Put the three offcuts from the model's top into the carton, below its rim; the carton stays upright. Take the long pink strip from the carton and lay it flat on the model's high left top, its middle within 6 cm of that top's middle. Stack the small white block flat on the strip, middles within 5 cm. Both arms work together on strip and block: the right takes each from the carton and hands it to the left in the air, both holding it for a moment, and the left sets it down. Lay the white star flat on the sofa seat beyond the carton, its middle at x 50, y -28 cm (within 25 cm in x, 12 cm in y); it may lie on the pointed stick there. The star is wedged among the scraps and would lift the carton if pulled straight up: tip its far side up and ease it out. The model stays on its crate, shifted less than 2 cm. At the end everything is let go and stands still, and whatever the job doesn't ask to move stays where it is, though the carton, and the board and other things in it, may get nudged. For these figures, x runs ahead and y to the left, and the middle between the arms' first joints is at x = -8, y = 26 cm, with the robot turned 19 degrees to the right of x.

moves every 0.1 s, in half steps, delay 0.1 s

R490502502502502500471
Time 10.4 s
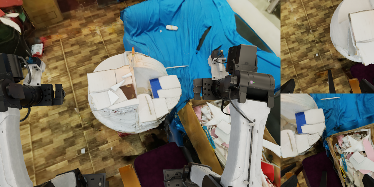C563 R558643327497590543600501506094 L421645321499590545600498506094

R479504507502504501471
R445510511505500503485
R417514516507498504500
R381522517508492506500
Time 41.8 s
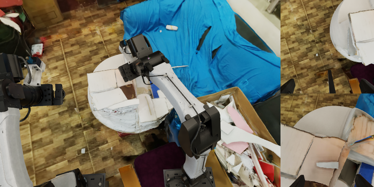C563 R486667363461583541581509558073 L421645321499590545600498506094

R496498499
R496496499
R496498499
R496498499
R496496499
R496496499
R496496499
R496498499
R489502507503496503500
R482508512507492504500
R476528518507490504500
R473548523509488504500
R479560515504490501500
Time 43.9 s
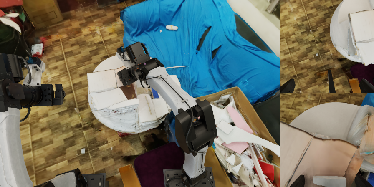C563 R482678365458582540577509563073 L421645321499590545600498506094

R498512500
R498512500
R498512500
R498512500
R498512500
R498512500
R498512500
R498510500
R500510500
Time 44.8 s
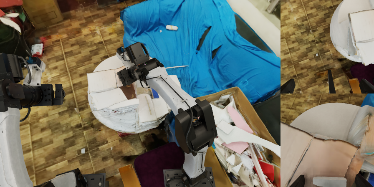C563 R482678365458581540577509563073 L421645321499590545600498506094

R500510498
R500510498
R500510498
R501510498
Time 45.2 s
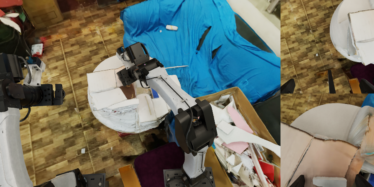C563 R482678365457581540577509564073 L421645321499590545600498506094

R501510498
R501510498
R501510498
R501510498
R501510498
R501510498
R501510498
R501510498
R503510497
R503510497
R503510497
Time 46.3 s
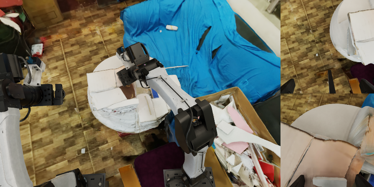C563 R481678365457581540577509564073 L421645321499590545600498506094

R503510497
R503510497
R503510497
R503510497
R503510497
R503510497
R503508497
R503508495
R503508495
R503510495
R503508495
R503508495
R503508495
R503510495
R503508495
R503506495495500497460
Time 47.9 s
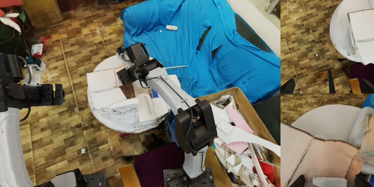C563 R481678365456580541576509564073 L421645321499590545600498506094

R503502495495500497460
R511504502497504495460
R520504507499506494460
R520504507499506494460
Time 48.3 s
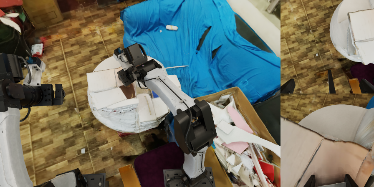C563 R478678363454580538574511566044 L421645321499590545600498506094

R520502507499506494460
R525500500494506491490
R529496493491506490490
R533460490491506490490
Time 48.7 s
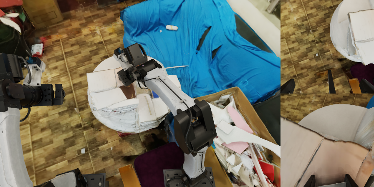C563 R479678363454581538574511566044 L421645321499590545600498506094

R532426488491506490490
R538398495497510495490
R540382503506514501490
R570404493508524500490
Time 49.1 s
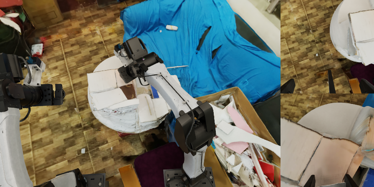C563 R481672362459584536576510564044 L421645321499590545600498506094

R596420481511532502490
R632432458513544503490
R653442444517550502490
R658456439519554502490
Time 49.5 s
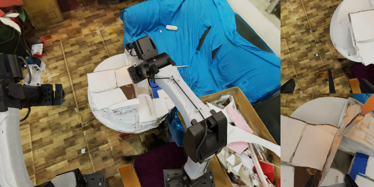C563 R496667357467585540584507553044 L421645321499590545600498506094

R655466442521554501490
R653478442519554502490
R652486440517552502490
R647488437517552502490
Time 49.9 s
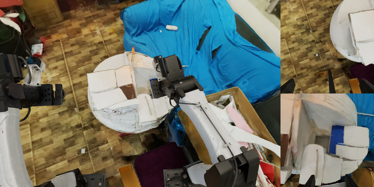C563 R521670343482586548595503531044 L421645321499590545600498506094

R643492435517552502490
R635498430516552500490
R631504427515552501490
R627512422513552501490
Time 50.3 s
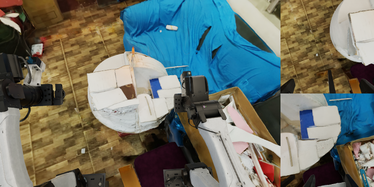C563 R542674332495585552600501508044 L421645321499590545600498506094

R624518418511550502490
R617526412509548502490
R610530410506544501490
R604534411506542501490
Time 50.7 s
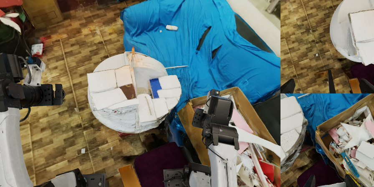C563 R567682315515584552596501472044 L421645321499590545600498506094

R605534415506540499490
R609532416507540496490
R618528420508540492490
R629522419509542486490
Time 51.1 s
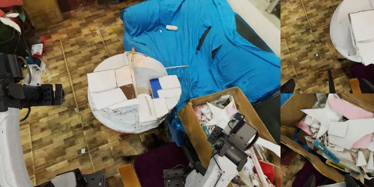C563 R585692296529586542582501442044 L421645321499590545600498506094

R635524420508544484490
R638526415506546482490
R643524412504548481490
R638522417503544479490
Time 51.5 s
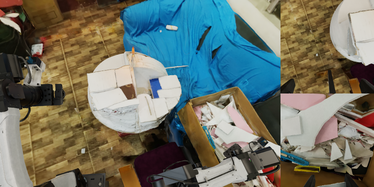C563 R601702281536588530562501421044 L421645321499590545600498506094

R631522421502540481490
R610528434498528482490
R592538445495518487490
R576544457493510489490
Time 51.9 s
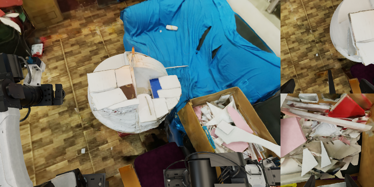C563 R615717266536591518540502409044 L421645321499590545600498506094

R565550464494504491490
R555542472494504493490
R549534482494502493490
R543518490496502491490
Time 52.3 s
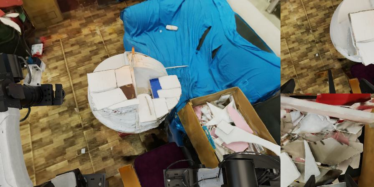C563 R616729262530594515538503407044 L421645321499590545600498506094

R539508493498502492490
R539494493500502490490
R537486493500502490490
R534482494500502490490
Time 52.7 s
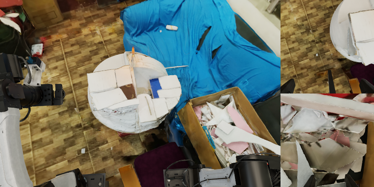C563 R617735261528595513537502407044 L421645321499590545600498506094

R532480496500502490490
R532480494500502492490
R532482494500502492490
R530482495500502492490
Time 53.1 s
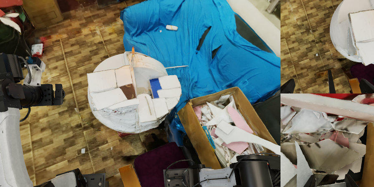C563 R617735261528595513537502407044 L421645321499590545600498506094

R530482495500502492490
R530482495500502492490
R530482495500502492490
R530482495500502492490
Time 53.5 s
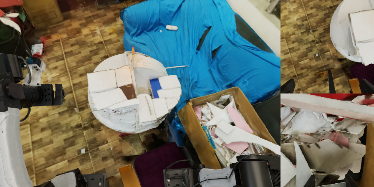C563 R617735261529595513537501407044 L421645321499590545600498506094

R530482495500502492490
R524484496500502492490
R514488499
R506492499
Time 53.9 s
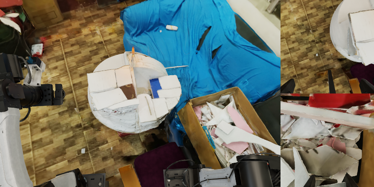C563 R620734261531594513537500407044 L421645321499590545600498506094

R506492499
R506492499
R506492499
R506492499
R506492499
R506494499
R504494499
R502498500
hold
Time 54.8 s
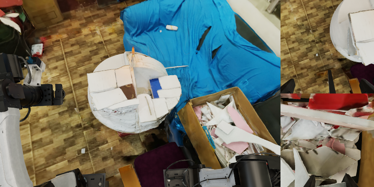C563 R621733261532594513537500407044 L421645321499590545600498506094

hold
R502498500502500500516
R502498500502500500516
R488490501501500506515
R474480504501498514500
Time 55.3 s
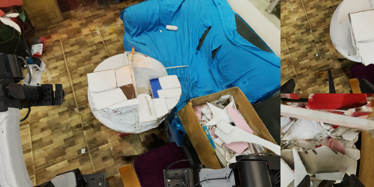C563 R621733261532594513537500407058 L421645321499590545600498506094

R465450507500490516500
R459428508498484519500
R456406513495462520500
R450394516489444523500
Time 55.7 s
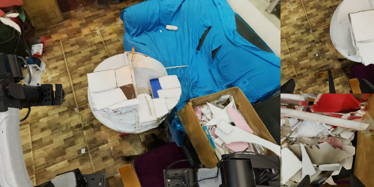C563 R620723261531594513540499409058 L421645321499590545600498506094

R455390527485430522500
R458390539482424521500
R465418568480422519500
R474446589477424516500
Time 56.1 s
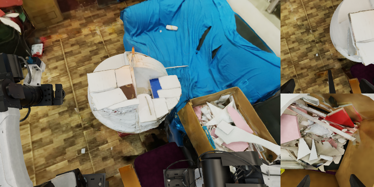C563 R622702265528595514566492425058 L421645321499590545600498506094

R474486622475422516511
R476516640474420519511
R475534650472418519506
R477536650469418518500
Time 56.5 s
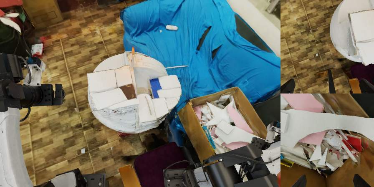C563 R622697287519597514592488462069 L421645321499590545600498506094

R480530647471418515500
R482528646471418515500
R483528632473426515500
R483530617472432513500
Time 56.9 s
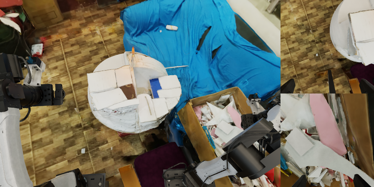C563 R622700316510599509599489507069 L421645321499590545600498506094

R487536592478448510500
R491542574482458509500
R489564540485474508500
R490582517489484507500
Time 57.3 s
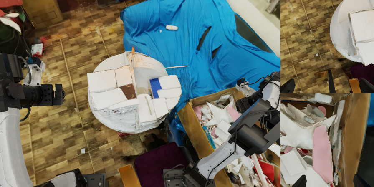C563 R623703335509599506593490534069 L421645321499590545600498506094

R482580494488492509500
R480574484488496509500
R480554486490496509500
R483540488490496509500
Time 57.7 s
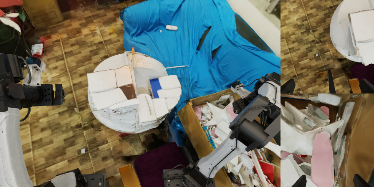C563 R622710336507600503592492537069 L421645321499590545600498506094

R484530492492496508500
R483530490492496508500
R483530490492496508500
R483530490492496508500
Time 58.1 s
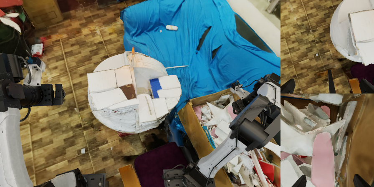C563 R622712336507600503592492538069 L421645321499590545600498506094

R483530488490496509500
R481530488490498509500
R481530488490498509500
R481530488490498509500
R481530488490498509500
R481530488490498509500
R483526490492498508500
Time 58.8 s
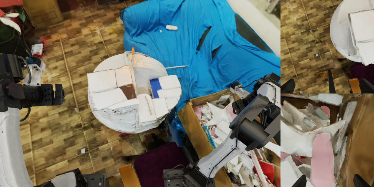C563 R622712336507600503592492538069 L421645321499590545600498506094

R487516491493498506500
R492506492
R494502493
R494502493
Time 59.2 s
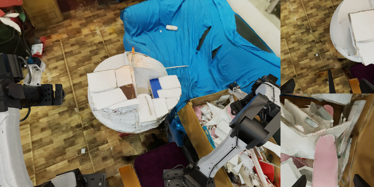C563 R621715336505600501592495539069 L421645321499590545600498506094

R494502493
R494502493
R494502493
R494502493
R495502495
R497502497
R497502497
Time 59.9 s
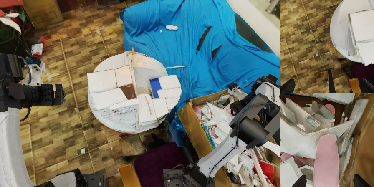C563 R621715335504600500592496539069 L421645321499590545600498506094

hold
R502512500502498500500
R506524501504496499500
R507538496504496499500
R511546495506496499500
R510544498
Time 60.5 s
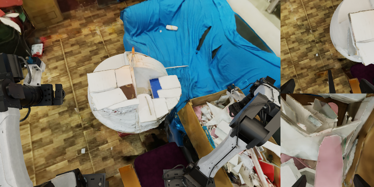C563 R620719334503600499591497541069 L421645321499590545600498506094

R512536499506500499500
R513528501
R511524502504502499500
R508516500
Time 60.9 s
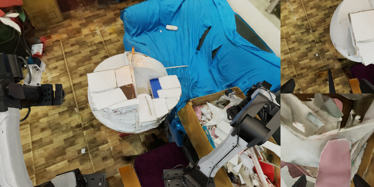C563 R620725332503600499591498542069 L421645321499590545600498506094

R509508502
R509502502
R509500502
R509500504
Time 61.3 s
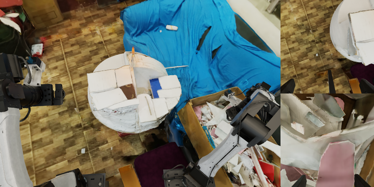C563 R620726332503600499591498542069 L421645321499590545600498506094

R509500502
R509500502
R509500502
R509500502
R509500502
R507500502
R503500503
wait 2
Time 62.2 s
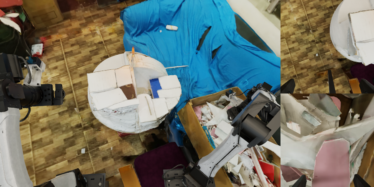C563 R621726332504600500591497541069 L421645321499590545600498506094

hold
hold
hold
hold
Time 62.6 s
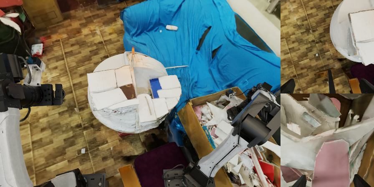C563 R621726333503600500591497541069 L421645321499590545600498506094

R500500500500500500460
R500500500500500500460
R500500500500500500460
R500500498500500500460
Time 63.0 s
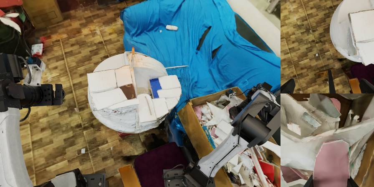C563 R621726333503600500591497541044 L421645321499590545600498506094

R500500500500500500460
R500500500500500500460
R495492505505496505490
R490486509510490508490
R488482517513482511490
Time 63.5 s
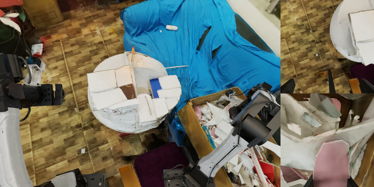C563 R621726333503600500591497541044 L421645321499590545600498506094

R487478524513474513490
R490476533516470515490 L511500503506502499491
R491476541516468515490 L520500505510502498491
R491472531509476512490 L551508500519506495495
